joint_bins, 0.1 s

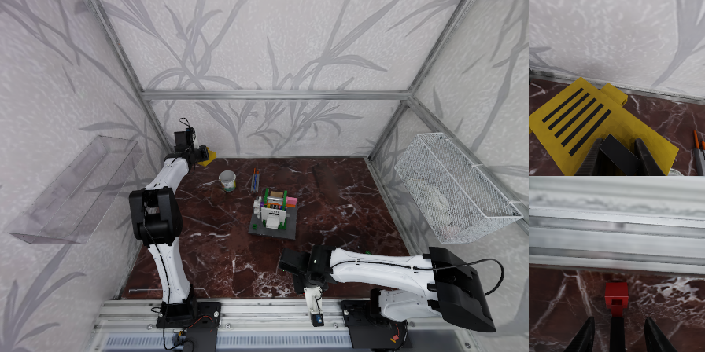R joints 70 86 51 -56 -3 -115, 75 -83 57, -5 0 -100, -7 100 0, 46. L joints 6 123 103 -18 7 -8, 605 344 181, 80 -4 -61, 8 -98 17, 28. Camera -51 61 800, 64 -1 -77, -1 -100 0

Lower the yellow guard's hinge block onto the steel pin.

128 128 128 128 128 128 125 128 123 133 113 140 124 48
